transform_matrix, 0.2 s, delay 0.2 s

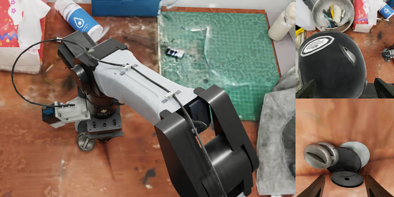R 322 -10 15, -2 -2 -100, 99 11 -2, 65. L 281 279 300, 47 2 -88, 1 -100 -2, 92. Camera 8 0 798, 43 -13 -89, -6 -99 11
right matrix: -0.110 0.994 -0.019 0.322 0.994 0.109 -0.018 -0.010 -0.015 -0.021 -1.000 0.015; gripper: 0.065
left matrix: 0.883 0.009 0.469 0.281 0.000 -1.000 0.020 0.279 0.470 -0.018 -0.883 0.300; gripper: 0.092

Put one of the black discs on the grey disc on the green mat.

right matrix: -0.101 0.995 -0.013 0.323 0.995 0.101 -0.017 -0.010 -0.016 -0.014 -1.000 0.016; gripper: 0.044
left matrix: 0.883 0.008 0.470 0.281 -0.001 -1.000 0.020 0.279 0.470 -0.018 -0.882 0.300
